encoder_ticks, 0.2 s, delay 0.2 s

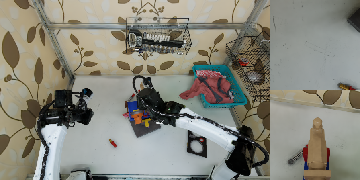R joints 54 96 85 -26 35 24, 356 18 267, 85 21 -49, 22 -97 -2, 64. L joints 7 62 69 -66 19 23, 265 283 244, 54 -26 -80, -38 -93 4, 18. Camera -120 54 893, 63 2 -78, 1 -100 -2
2663,3146,3021,1751,2444,2321,64,2132,2753,2830,1302,2266,2307,18

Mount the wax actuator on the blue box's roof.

2667,3158,3019,1747,2457,2327,23,2202,2742,2789,1265,2166,2268,17
